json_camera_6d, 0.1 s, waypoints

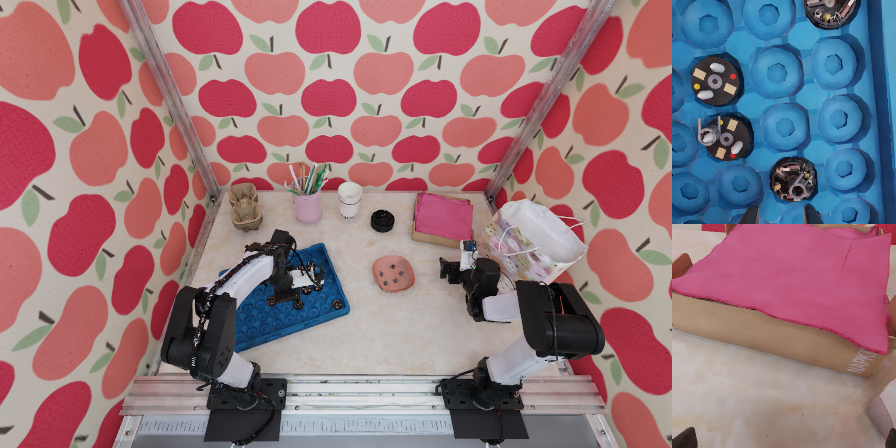R 402 118 956, 2 -43 90, 100 -4 -4, 93. L -120 215 871, 28 57 77, 19 76 -63, 22. Camera 875, 0 -63 -78
{"right": {"position": [0.402, 0.118, 0.956], "rotation": [-0.051, -0.902, -0.428, 0.999, -0.037, -0.039], "gripper": 0.093}, "left": {"position": [-0.120, 0.215, 0.871], "rotation": [0.941, -0.321, -0.104, 0.188, 0.756, -0.627], "gripper": 0.022}}

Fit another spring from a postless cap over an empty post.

{"right": {"position": [0.402, 0.118, 0.956], "rotation": [-0.050, -0.902, -0.429, 0.999, -0.037, -0.039], "gripper": 0.093}, "left": {"position": [-0.120, 0.223, 0.866], "rotation": [0.945, -0.264, -0.192, 0.084, 0.765, -0.638], "gripper": 0.023}}
